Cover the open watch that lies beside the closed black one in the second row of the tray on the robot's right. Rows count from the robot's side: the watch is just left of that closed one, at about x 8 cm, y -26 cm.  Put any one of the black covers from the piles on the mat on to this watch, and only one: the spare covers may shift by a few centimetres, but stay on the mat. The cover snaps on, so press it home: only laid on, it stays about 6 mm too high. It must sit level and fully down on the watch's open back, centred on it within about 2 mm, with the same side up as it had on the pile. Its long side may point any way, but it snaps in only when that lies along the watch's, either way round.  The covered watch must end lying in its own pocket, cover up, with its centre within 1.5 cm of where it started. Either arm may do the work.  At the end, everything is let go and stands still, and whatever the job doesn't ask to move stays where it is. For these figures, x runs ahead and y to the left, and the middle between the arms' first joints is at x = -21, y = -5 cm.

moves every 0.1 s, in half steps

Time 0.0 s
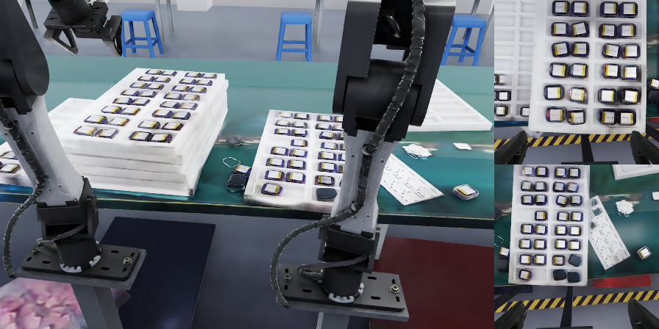C534 R564561418508588547599499485094 L428561437507588547599499486093

R495504502500500500485
R487510502500500500485
R473524503497502501477
R456532505499502502484
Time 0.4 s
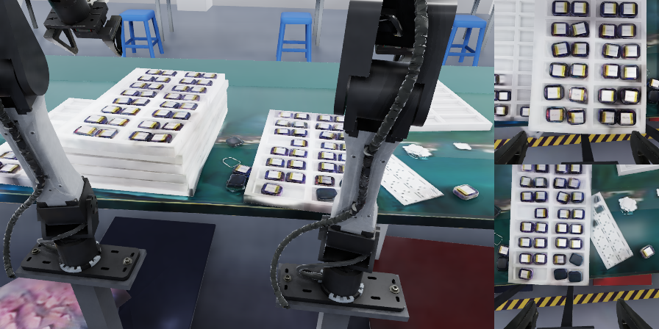C534 R562565418507589544599499486069 L428561437507588547599499486093

R434546507500504500476
R423556510500508500484
R407572514497512501492
R399584521496516500500
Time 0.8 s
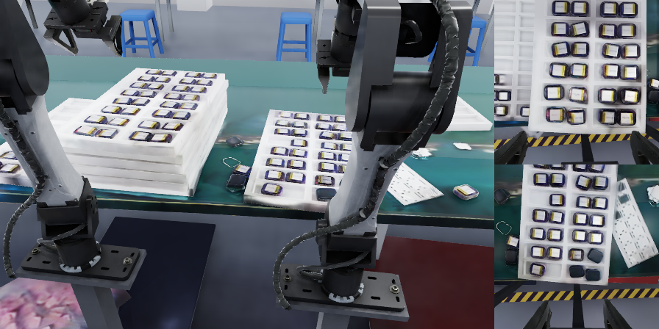C534 R546577419505592540600499490049 L428561437507588547599499486093

R391596526495520502500
R388602529494524503500
R387610533492526502500
R386612535492526502500
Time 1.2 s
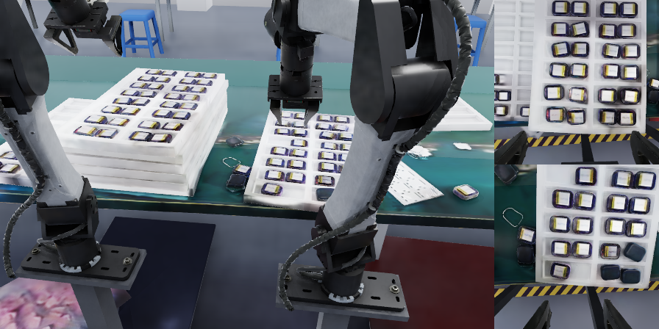C534 R526595421506595531599497488049 L428561437507588547599499486093

R389612534494526503500
R393608531495524504500
R405600527497522505500
R415592525498518503500
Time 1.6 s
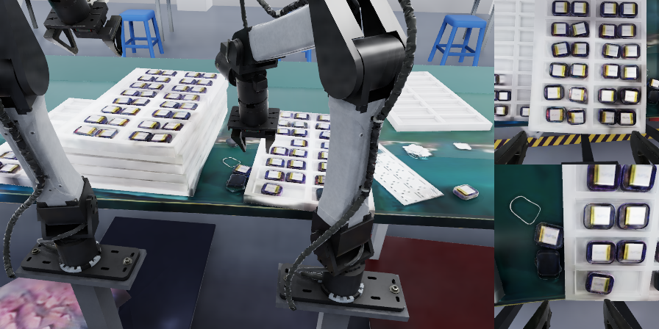C534 R508613424507597524598497482049 L428561437507588547599499486093

R434574520501516503500
R447562516502512501500
R465540513502510501500
R478528511503508499500
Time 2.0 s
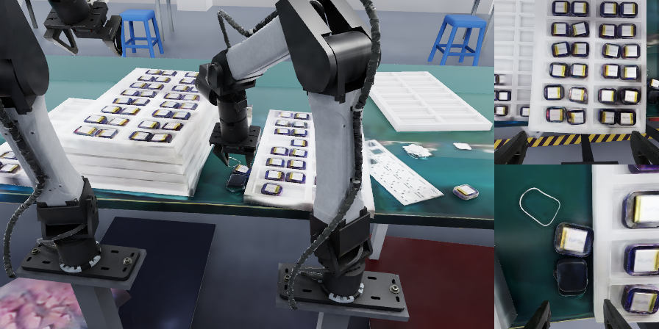C534 R499623426506597524598499478049 L428561437507588547599499486093

R490516506501506498500
R496508503
R500504500
R503504499
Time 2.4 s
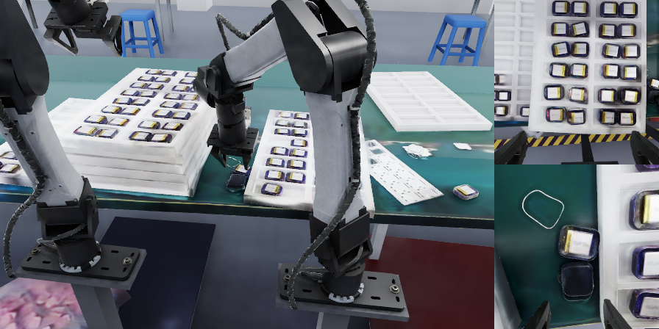C534 R498624427506597524597500476049 L428561437507588547599499486093

R504504497
R504502497
hold
hold
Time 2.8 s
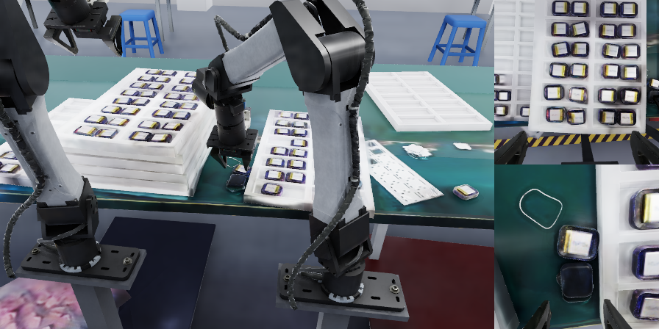C534 R498625427507597524597499476049 L428561437507588547599499486093

hold
hold
hold
hold
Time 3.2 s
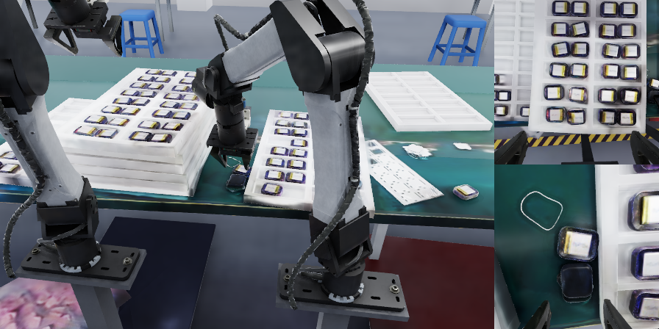C534 R498625427507597524597499476049 L428561437507588547599499486093

hold
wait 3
R497506501500498500500
R497512501500496500500
R496522503500494500500
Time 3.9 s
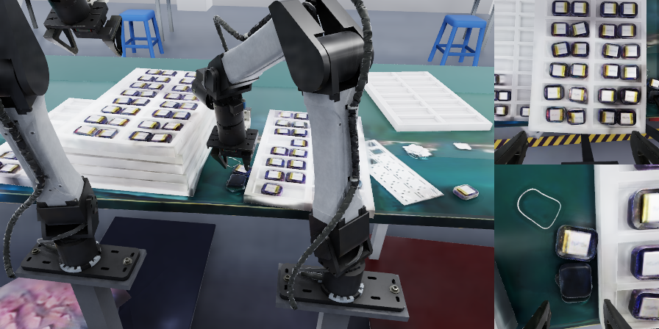C534 R498625427508597523597498476049 L428561437507588547599499486093

R494528503502490501500
R496534500502490501500
R499538497500490500500
R499534497500492500500
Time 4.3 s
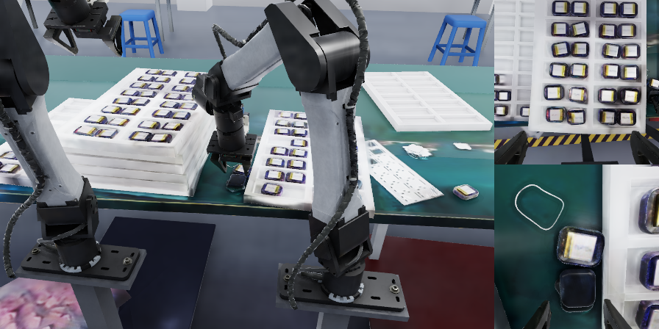C534 R498629427508597524598498479049 L428561437507588547599499486093

R498530499
R498524499
R499522497
R500520496
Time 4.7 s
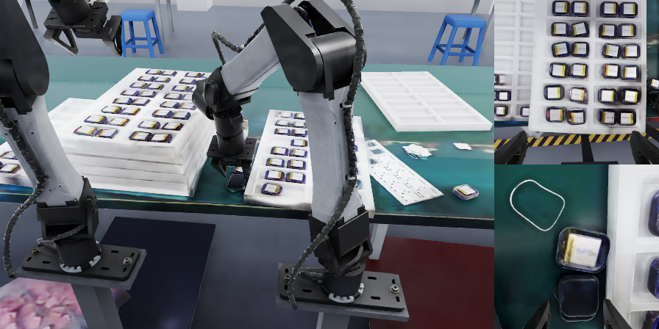C534 R498632427507597524598498480049 L428561437507588547599499486093

R501518494
R501516494
R501514494
R502514492
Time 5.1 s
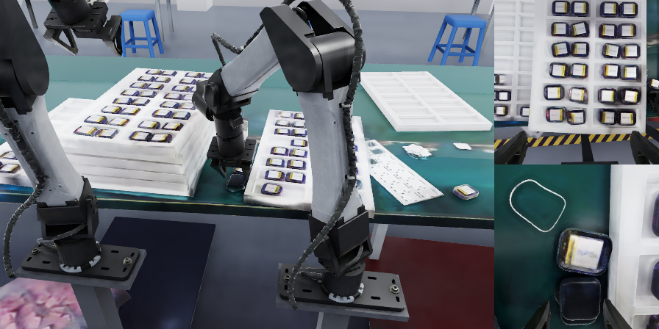C534 R497632428507597525598498480049 L428561437507588547599499486093

R502512492
R502512492
R501508494
R500506496
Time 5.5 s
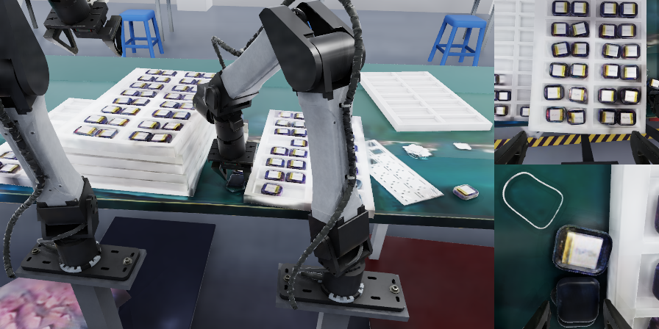C534 R498634427507597524598497481049 L428561437507588547599499486093

hold
hold
hold
hold
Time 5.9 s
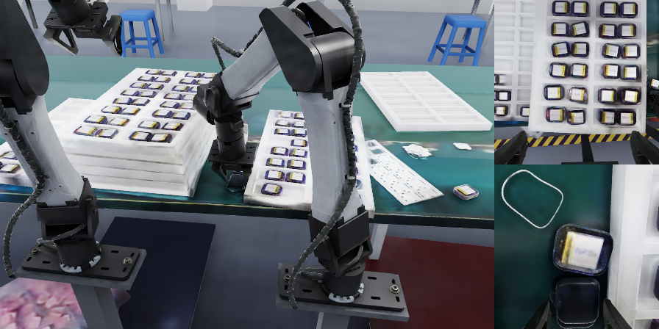C534 R498634427507597524598498481049 L428561437507588547599499486093

R498500499499502502479
R498500499499500502479
R498500499500500500488
R500500500500502500493
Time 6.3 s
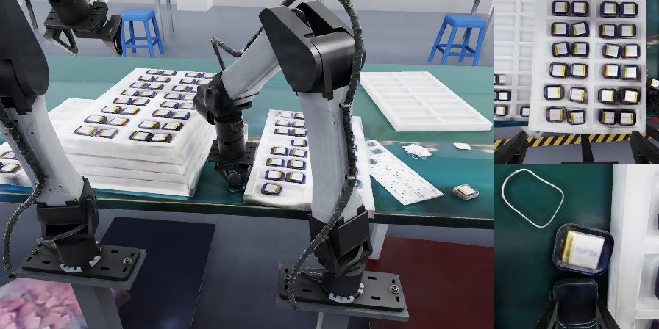C534 R498634427507597524598498481035 L428561437507588547599499486093

R500500500500502500493
R500500500500502500493
R500492500
R499484502
R496466503
R495450504
R493436505
R494430506
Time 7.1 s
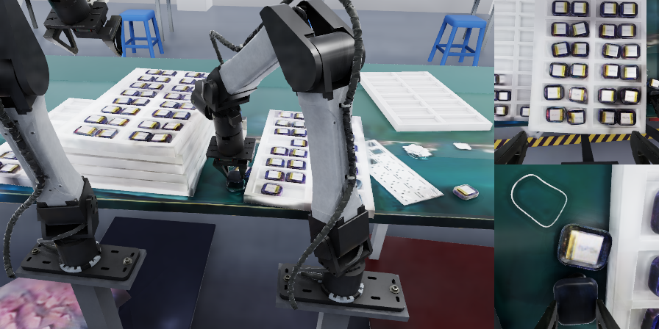C534 R497631427508597523598497481035 L428561437507588547599499486093

R503434502503498502490
R513438501505494503490
R528452500503488502490
R537462500503480502490
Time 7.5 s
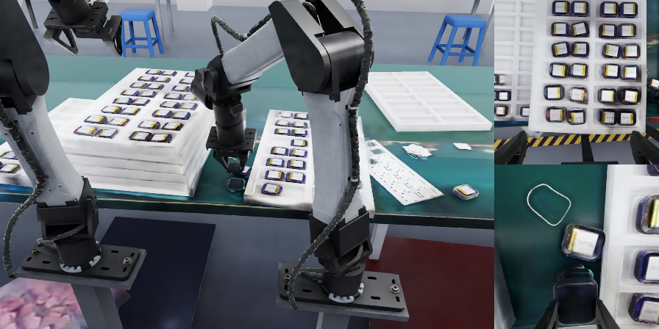C534 R498625427506597524599498485035 L428561437507588547599499486093

R554476498502470501490
R564482497503462499490
R567482499504446500490
R567478503508432502490
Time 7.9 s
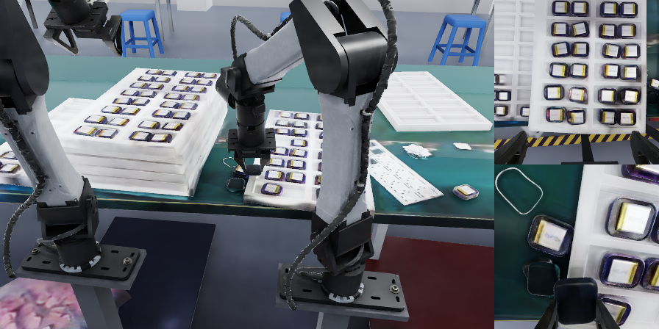C534 R510625424504598522600496502035 L428561437507588547599499486093

R570478507510416503490
R570480507510406503490
R568482506510396503490
R564484504508392502490
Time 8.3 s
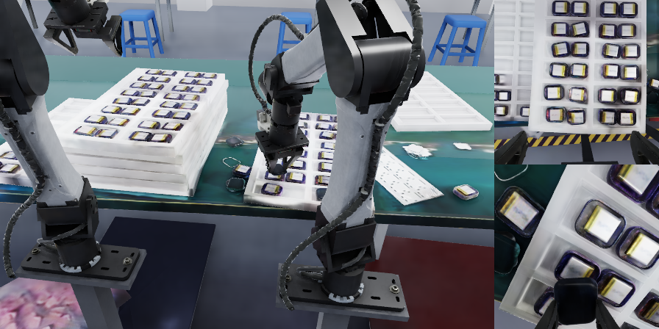C534 R524624424495598521592497539035 L428561437507588547599499486093

R564486501511388501490
R562488496510388503490
R562490491508392502490
R561492486506396501490
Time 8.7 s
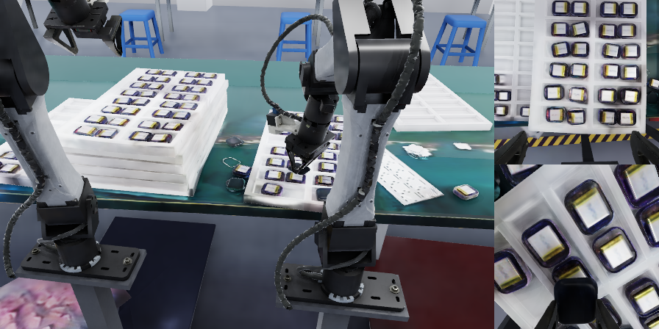C534 R537625425485597519565495576035 L428561437507588547599499486093

R554496489505408503490
R551496492504418505490
R542496494504434505490
R536498493504446505490
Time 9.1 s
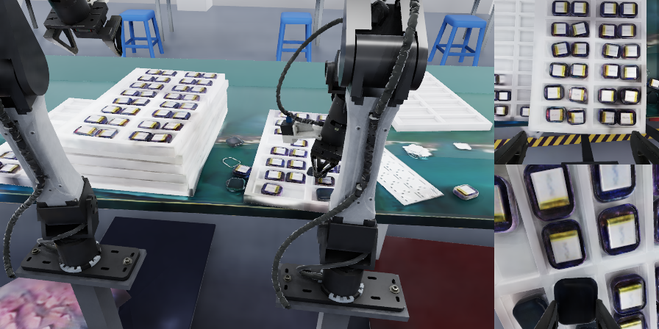C534 R548626424481597513535495594035 L428561437507588547599499486093

R525498493503460506490
R519498495502470505490
R511494497501480507490
R503490499501488507490
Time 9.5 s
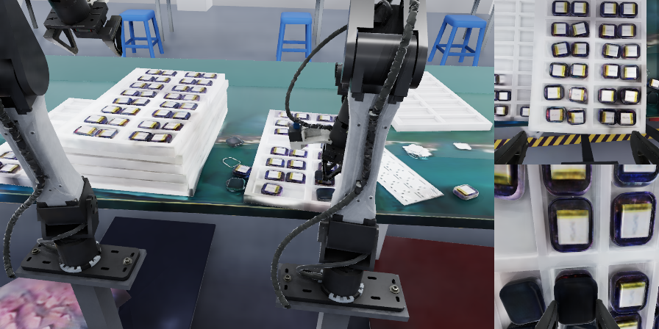C534 R551628424479597510521494598035 L428561437507588547599499486093

R498488499501494507490
R497488498501496507490
R497488498501498507490
R497488498499500506490
